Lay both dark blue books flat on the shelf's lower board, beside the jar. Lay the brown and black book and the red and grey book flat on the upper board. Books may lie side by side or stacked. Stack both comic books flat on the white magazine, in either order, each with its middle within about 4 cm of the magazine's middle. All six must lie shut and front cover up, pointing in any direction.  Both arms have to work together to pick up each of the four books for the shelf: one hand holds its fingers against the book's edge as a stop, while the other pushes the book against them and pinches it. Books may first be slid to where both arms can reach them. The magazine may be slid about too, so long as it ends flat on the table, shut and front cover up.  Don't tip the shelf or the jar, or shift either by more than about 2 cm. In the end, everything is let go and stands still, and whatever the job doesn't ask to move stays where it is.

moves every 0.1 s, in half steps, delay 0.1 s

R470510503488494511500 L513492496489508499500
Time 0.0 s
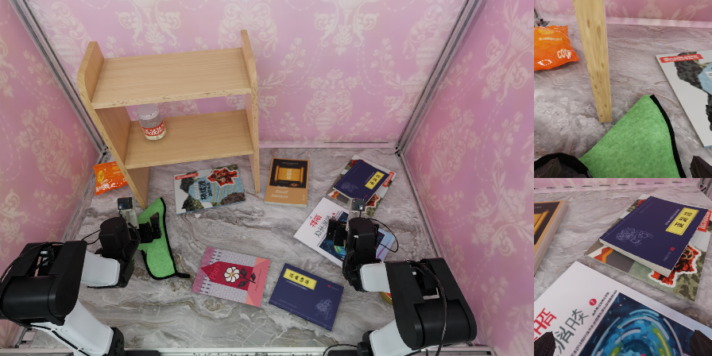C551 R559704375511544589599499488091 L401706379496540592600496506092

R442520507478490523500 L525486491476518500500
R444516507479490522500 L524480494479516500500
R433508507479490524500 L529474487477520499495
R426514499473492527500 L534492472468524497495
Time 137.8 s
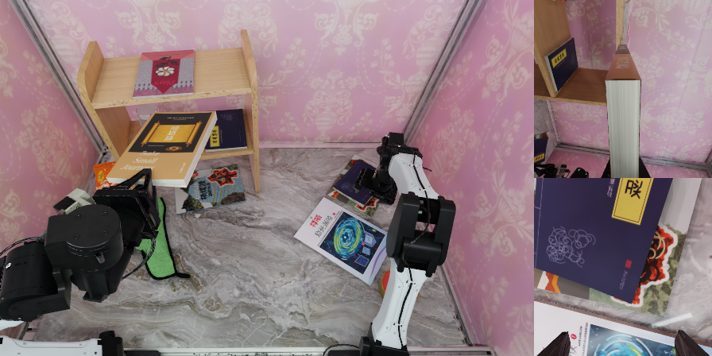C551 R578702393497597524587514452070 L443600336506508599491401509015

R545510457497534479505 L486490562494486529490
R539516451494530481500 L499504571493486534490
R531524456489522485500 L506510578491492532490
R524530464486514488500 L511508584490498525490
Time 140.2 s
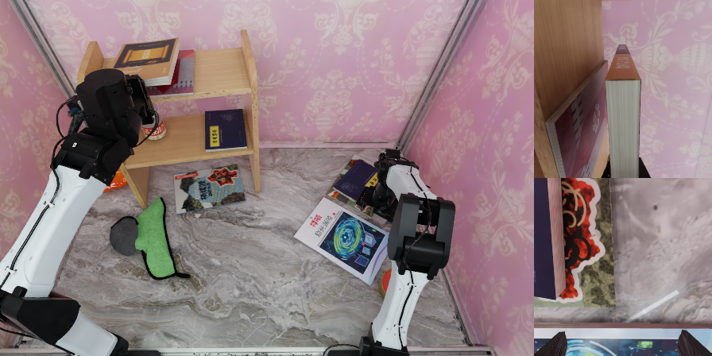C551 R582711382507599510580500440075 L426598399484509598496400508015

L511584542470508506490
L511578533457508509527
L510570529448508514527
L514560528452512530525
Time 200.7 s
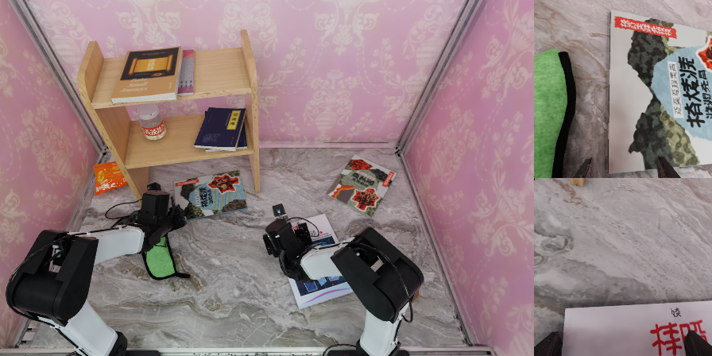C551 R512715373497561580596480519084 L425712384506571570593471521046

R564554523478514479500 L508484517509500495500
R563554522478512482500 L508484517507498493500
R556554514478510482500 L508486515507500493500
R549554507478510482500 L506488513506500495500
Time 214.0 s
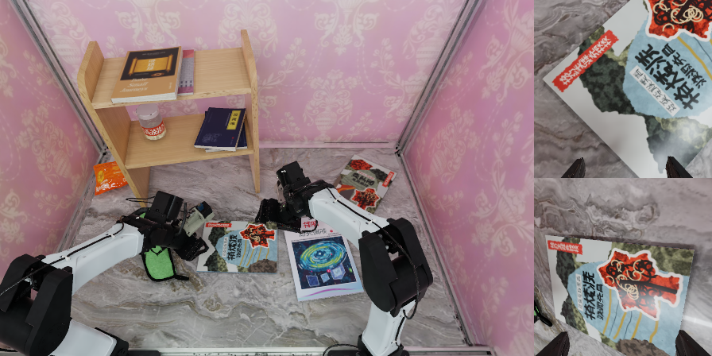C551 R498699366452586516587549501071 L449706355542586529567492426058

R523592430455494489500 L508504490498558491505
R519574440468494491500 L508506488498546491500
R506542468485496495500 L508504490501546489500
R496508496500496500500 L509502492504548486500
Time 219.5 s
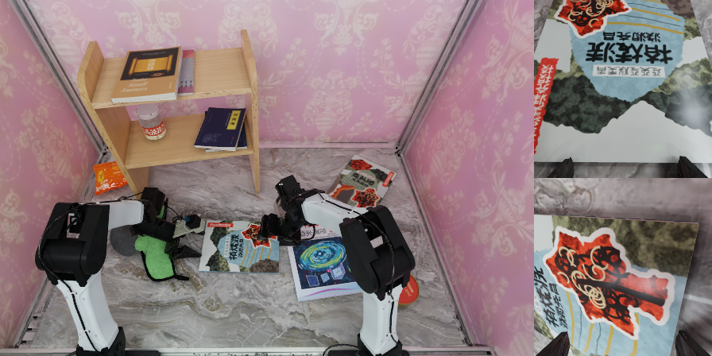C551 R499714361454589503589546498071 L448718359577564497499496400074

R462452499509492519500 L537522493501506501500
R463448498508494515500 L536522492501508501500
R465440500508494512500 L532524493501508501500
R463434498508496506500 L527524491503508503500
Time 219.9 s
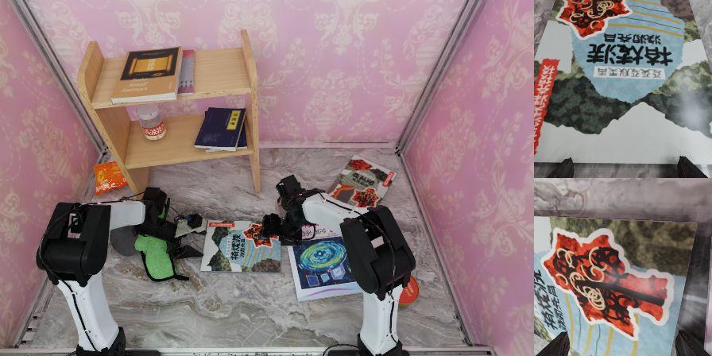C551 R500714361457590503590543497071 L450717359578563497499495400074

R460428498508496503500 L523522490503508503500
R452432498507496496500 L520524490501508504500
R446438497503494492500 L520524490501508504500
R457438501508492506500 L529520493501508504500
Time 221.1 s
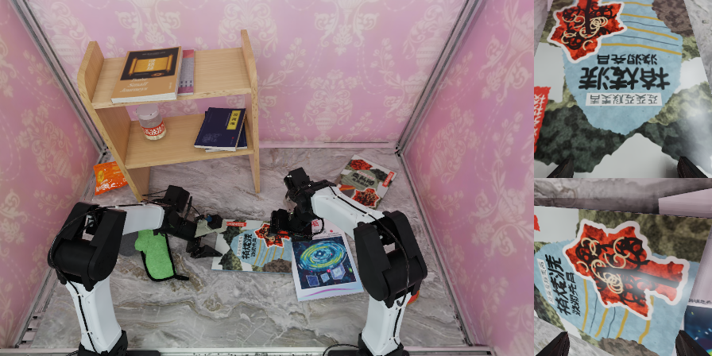C551 R507708360459591503591541499071 L465716359579562494493499400074

R562516485500500503500 L497536503496494517500
R540498485502498496500 L493536501496494517500
R544486480500496497500 L492536500496494517500
R550486471 L492538500496496520500
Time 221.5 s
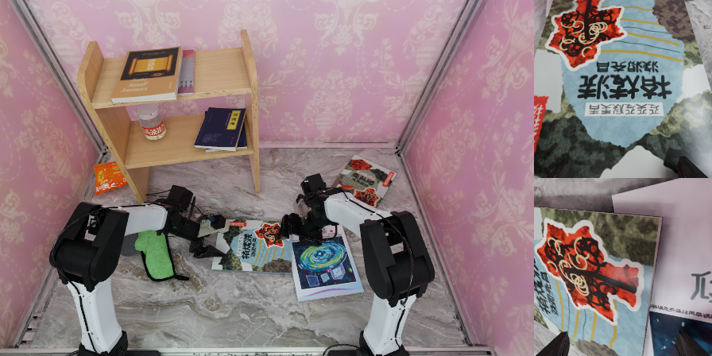C551 R514711360455589503589545498071 L467716359579561495494499400074

R558488469496498498500 L490538501496496520500
R549482474 L489536502498496518500
R535478482497498500500 L489532502498496515500
R526474484 L489530502496494514500
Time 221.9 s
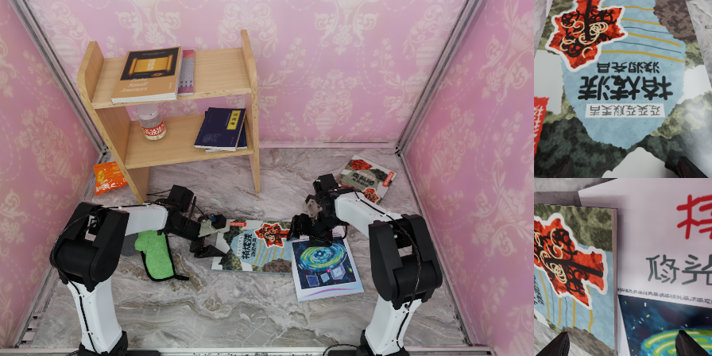C551 R522711359456590502590544497071 L467716359578562495494499400074

R522470491 L487528504496494514500
R519466497501500501500 L488528505496496514500
R517464501 L488526505498496513500
R517466498 L487524506498496513500
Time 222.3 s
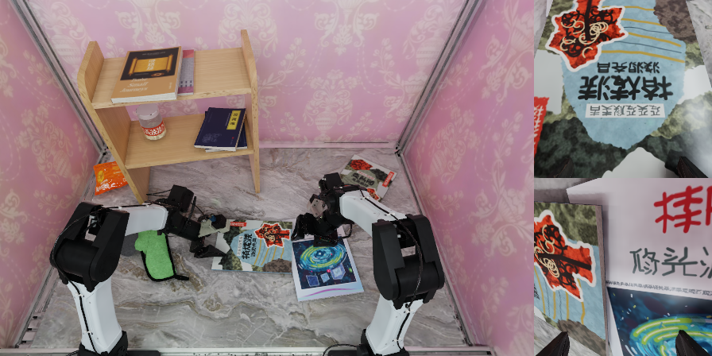C551 R524709359456590501590544496071 L467716359578562495494499400074

R516468497503502503500 L487524506498496513500
R513472494 L487524506499496514500
R507476493 L485526508499496514500
R505478493 L487524509499496514500
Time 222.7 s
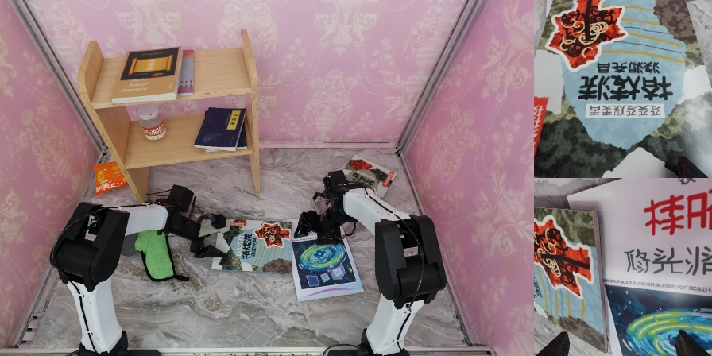C551 R526708359455589501589545495071 L467716359578562495494499400074

R505478493 L488524508501496513500
R505478493 L488524508501496513500
R505478493 L487524506501496513500
R503482494 L487524506499496511500
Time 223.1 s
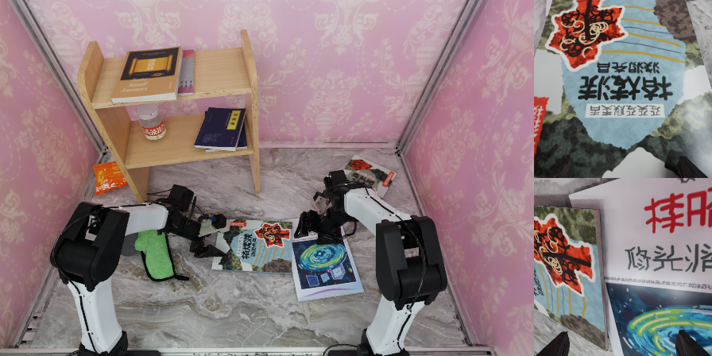C551 R526707359455589502589545496071 L467716359578562494494499400074

R502490496 L487524506499496511500
L488524505499496511500
L487524504499496511500
L487524504499496511500
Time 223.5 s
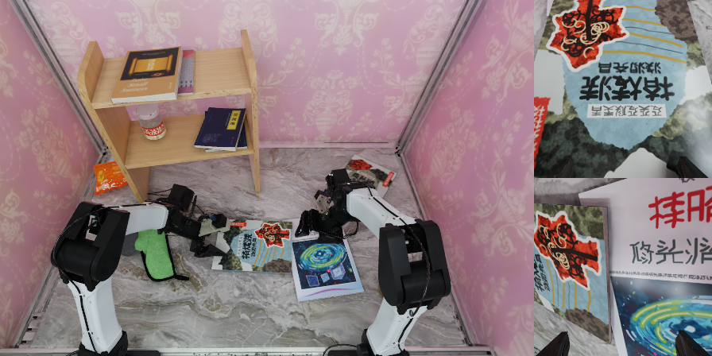C551 R526705358454589502589546496071 L467716360578562494494499400074

L487524504499496511500
L487522504499496511500
R512510505506488492500 L493498507502496511500
R526516508512476484500 L498474510504496510500
R538526512517464477500 L497462508504496510500
R546534512517456471500 L494450505505496506500
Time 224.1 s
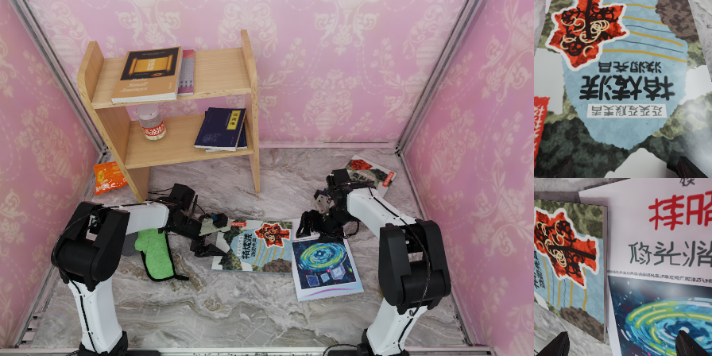C551 R528705359456590503590544503071 L467716360576564494494498400074

R547534514519452470500 L487440506508498500500
R548534511517452468500 L484428506510502493500
R548528511516450470500 L471424521518506487500
R549526512516450470500 L456422537526510482500
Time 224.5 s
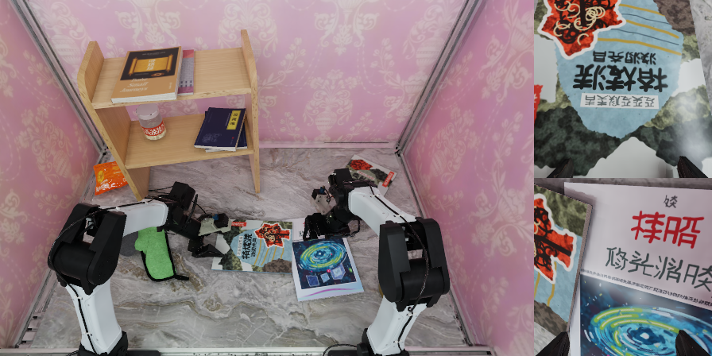C551 R534708360467594504590530530071 L464715359572570493496494400074

R550524514514450468500 L443442535522510480500
R552524513513450470500 L439462522514510479500
R550522511512448468500 L465490488498510480500
R550522511509448468500 L488514463485508484500
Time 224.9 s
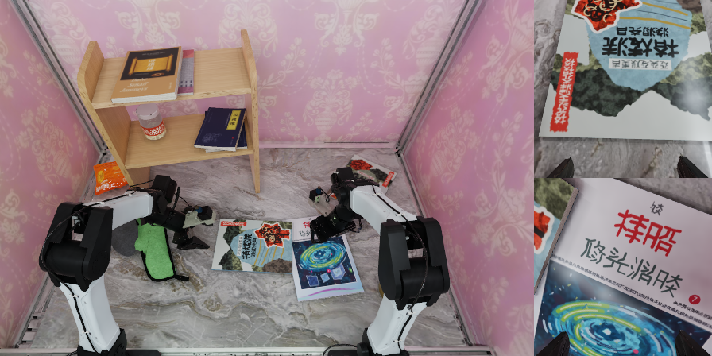C551 R540709362477597507583516553071 L451714364572569496497498400074

R550520511509448468500 L511498474497508484500
R552520510506448468500 L520474495508506485500
R553518508503448468500 L522460512516506482500
R552516510503448468500 L521460511515506484500
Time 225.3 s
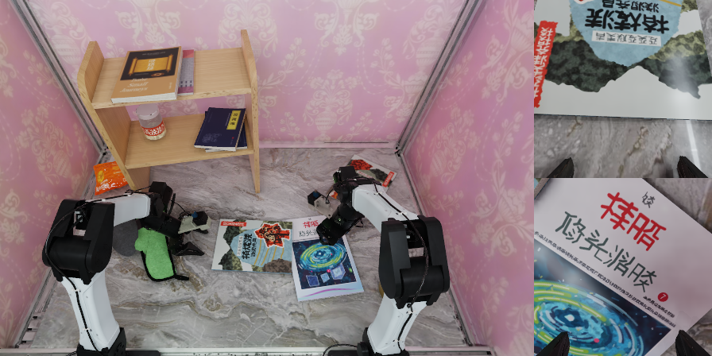C551 R546710364488599508569503573071 L450717360572569491496491400074

R551514508502448466500 L518460511515504484500
R552514507500448467500 L518460511515504484500
R553510508499448466500 L518460511515504484500
R553508508497448467500 L518460511514504485500
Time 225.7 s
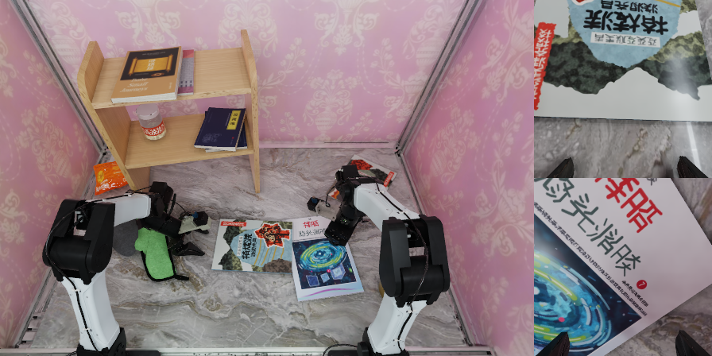C551 R551710365497600509551494586071 L450717360572569491496492400074

R552508510496448466500 L517462509514504485500
R552508507493448466500 L514466506512504486500
R552508507490448466500 L510474505508504490500
R554506506490450466500 L506488500503502494500
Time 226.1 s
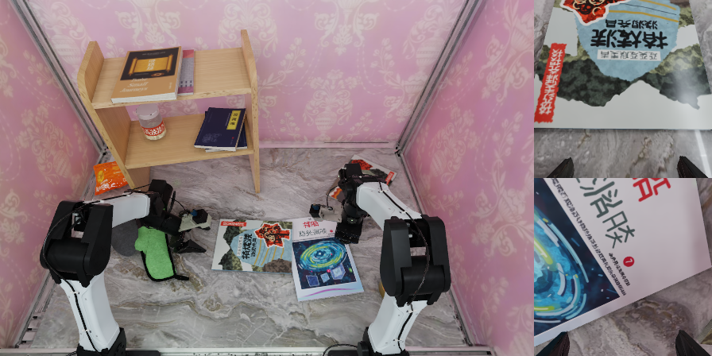C551 R559709366509599511524487596071 L452713362575565494494498400074

R554506503488450465500 L501498499
R552506501485450465500
R550510498482452468500
R547514495479458471500
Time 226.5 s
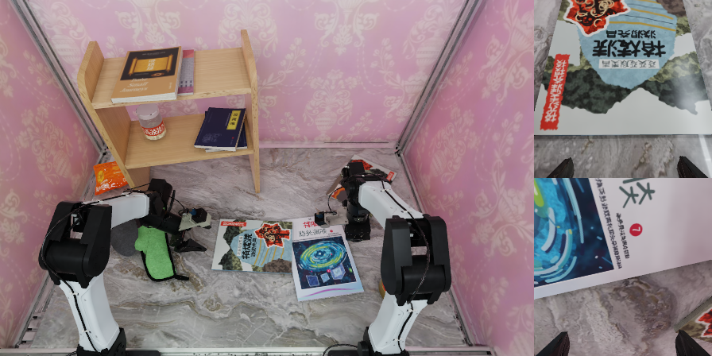C551 R564708367518598512501488599071 L453712362576564494493498400074

R536516492481470476500
R523518487482482484500
R514520482485492489500
R508522479486498494500
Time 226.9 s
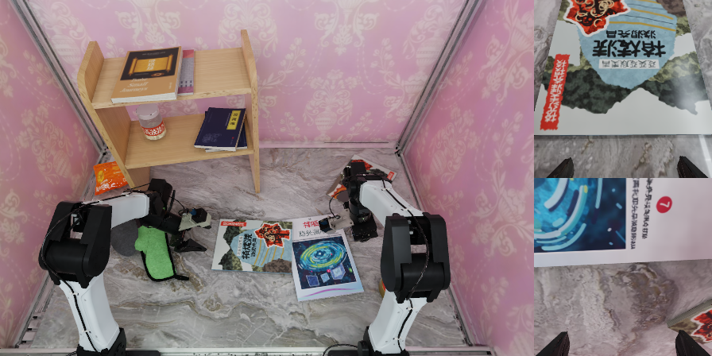C551 R568708367523597510486493599071 L453712362576564494493498400074

R505526476486502494500
R504530472485504495500
R504530472485504495500
R504530472485502495500
R504528475486502496500
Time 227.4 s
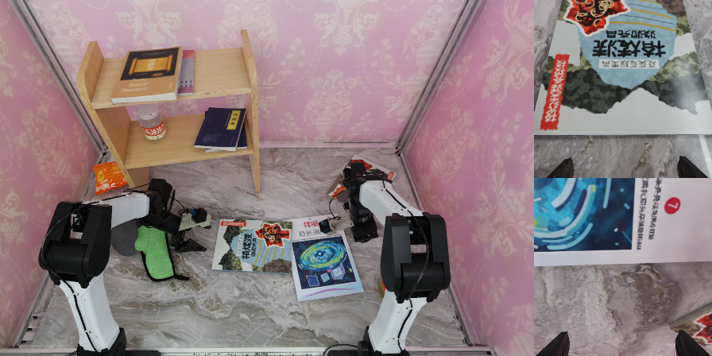C551 R568708366524597509485494599071 L453712362576564494493498400074

R503526476488502495500
R504526478488504495500
R504526478488502495500
R504522480489504497500
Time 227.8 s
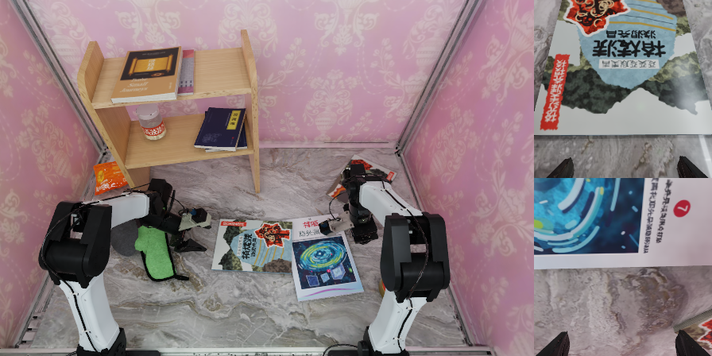C551 R568710365524597507486497599071 L453712362576564494493498400074

R504512486493502495500
R503502494
hold
hold
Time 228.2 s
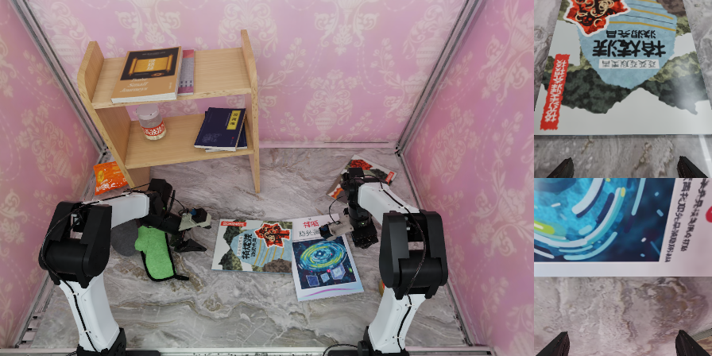C551 R569712363525597503487500599071 L453712362576564494493498400074

hold
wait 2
L510516502
L518532502500500497500
L520540498
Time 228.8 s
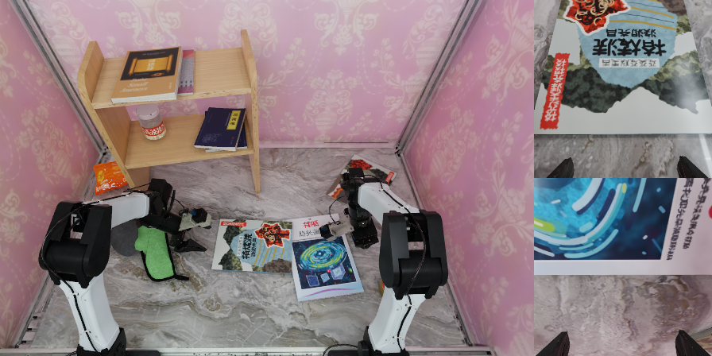C551 R569712363526597503487500599071 L453713362576565494493499400074

L516546494
L512540489493498498500
L512532489492498500500
L515530489493498501500
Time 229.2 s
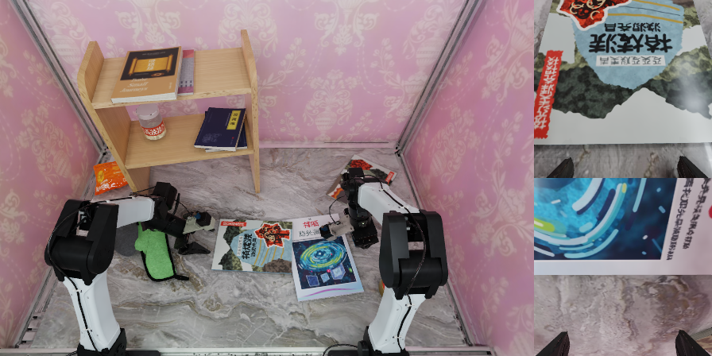C551 R569712363526597503487500599071 L455717362576565494493499400074

L516532488493500501500
L516532488493500501500
L516528488493498501500
L520526487492498500500
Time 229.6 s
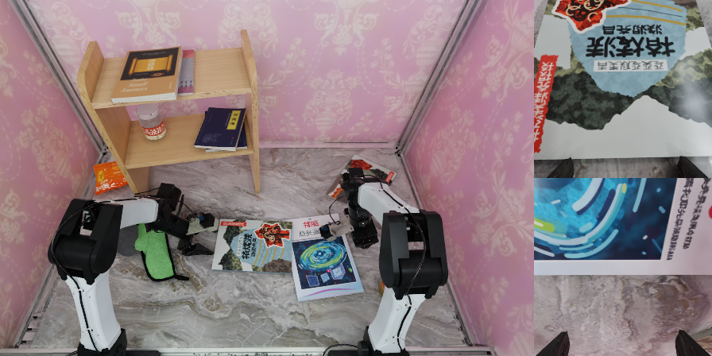C551 R569712363526597503487500599071 L458718362576564494492500400074

L526524484490498501500
L532524485491498502500
L532524485493498504500
L528524486493496504500
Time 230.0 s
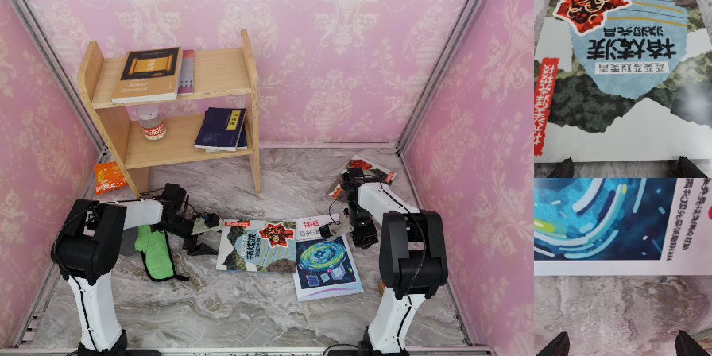C551 R569712363526597503487500599071 L462718361577564494492500400074

L519524488493496504500
L515522489493498504500
L513520488494498503500
L515516489
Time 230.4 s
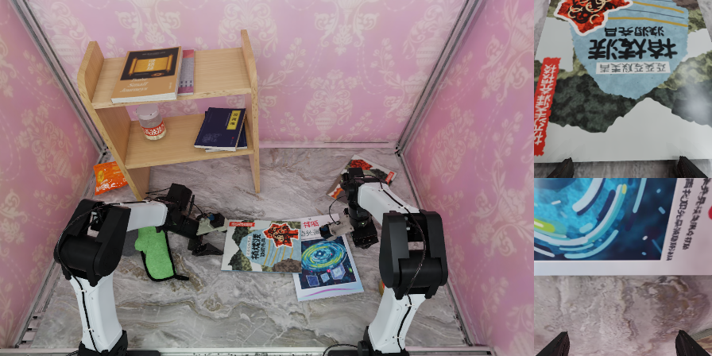C551 R569712363526597503487500599071 L465718362577563494493500400074

L518514490496500501500
L516514491
L510514491
L506514492
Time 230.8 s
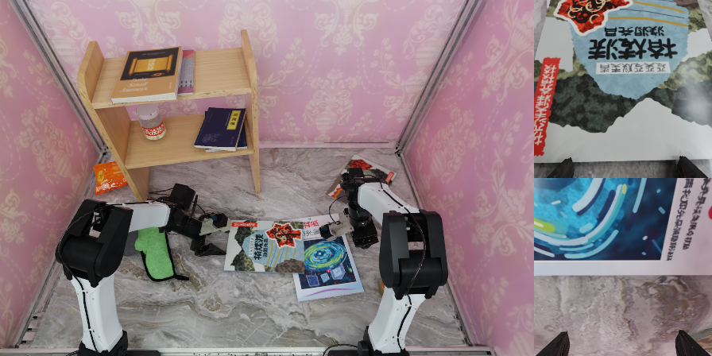C551 R569712363526597503487500599071 L467718361577563494493500400074

L503514492
L503514492
L503514492
L503514492
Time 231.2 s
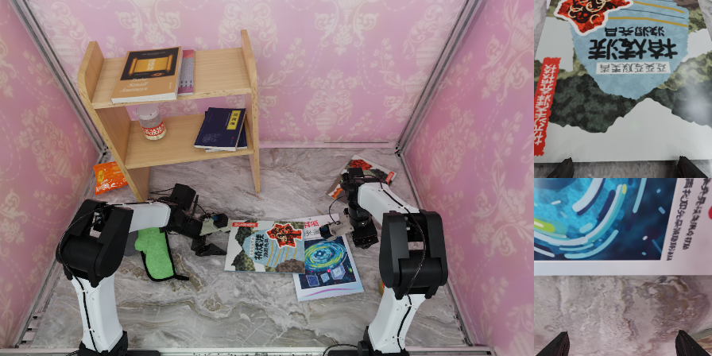C551 R569712363526597503487500599071 L467718361577563494493499400074

L502514493
L499514493
L499514493
L499512493
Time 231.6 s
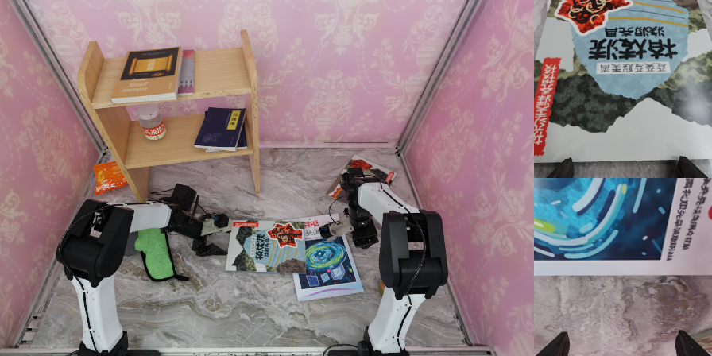C551 R569712363526597503487500599071 L468718361578563494493500400074

L497512494
L496512493
L496512493
L496512493
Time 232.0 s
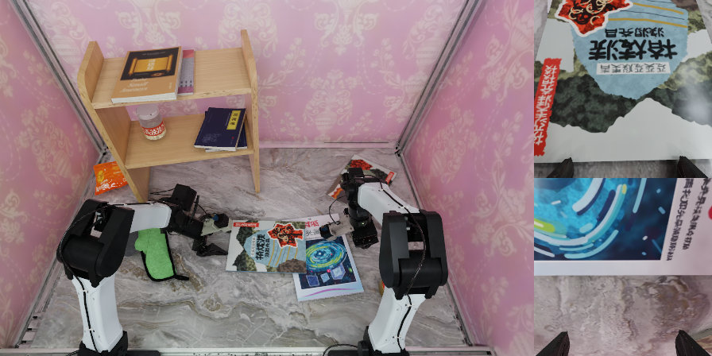C551 R569712363526597503487500599071 L468718361578562494493500400074

L496512493
L506518492494498505500
L518522490493498507500
L543520494493496507500
L561516499495496507500
L577514498495494507500
